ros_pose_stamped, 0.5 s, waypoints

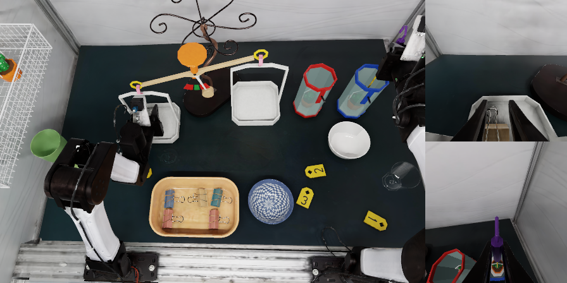R 490 -388 297, 94 -15 -30, -16 -99 -1, 14. L 468 263 63, 97 -2 -23, -2 -100 1, 32. Camera 9 0 876, 39 7 -92, 2 -100 -7
right_pose: {position: {x: 0.4896, y: -0.3883, z: 0.2966}, orientation: {x: 0.802, y: -0.066, z: 0.591, w: 0.044}}
right_gripper: {position: 0.0141}
left_pose: {position: {x: 0.4677, y: 0.2631, z: 0.0629}, orientation: {x: 0.785, y: -0.004, z: 0.620, w: 0.012}}
left_gripper: {position: 0.0317}

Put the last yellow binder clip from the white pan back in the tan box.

right_pose: {position: {x: 0.4888, y: -0.3883, z: 0.2718}, orientation: {x: 0.792, y: -0.066, z: 0.605, w: 0.043}}
right_gripper: {position: 0.0000}
left_pose: {position: {x: 0.4660, y: 0.2674, z: 0.0498}, orientation: {x: 0.796, y: -0.002, z: 0.605, w: 0.012}}
left_gripper: {position: 0.0170}
